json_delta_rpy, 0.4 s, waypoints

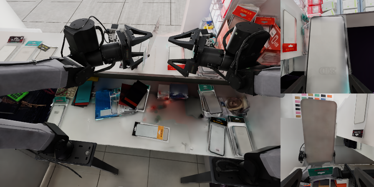R 296 -45 489, 28 96 -8, 3 -9 -100, 91. L 300 38 504, 46 -89 -8, -2 -11 99, 74. Camera -71 0 804, 53 10 -84, 12 -99 -5

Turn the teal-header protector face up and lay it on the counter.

{"right": {"position": {"x": -103.3, "y": 32.3, "z": -87.4}, "rotation": {"roll": -19.5, "pitch": -19.8, "yaw": 21.3}, "grip": 1.00}, "left": {"position": {"x": 44.2, "y": 104.5, "z": -36.4}, "rotation": {"roll": 30.7, "pitch": -4.2, "yaw": 2.9}, "grip": 0.74}}
